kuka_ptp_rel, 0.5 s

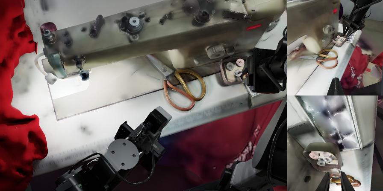R joints -39 93 58 -50 -18 68, 257 -384 54, 26 21 -94, -93 32 -18, 20. L joints -67 79 40 15 -6 -3, 182 -127 163, 44 -79 -42, -87 -49 0, 0. Camera 19 -36 989, 27 -9 -96, -30 -95 0

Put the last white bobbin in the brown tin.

R: PTP_REL {A1 1.84, A2 1.42, A3 -0.22, A4 1.75, A5 -0.83, A6 -9.97}
R: GRIP(15.3)
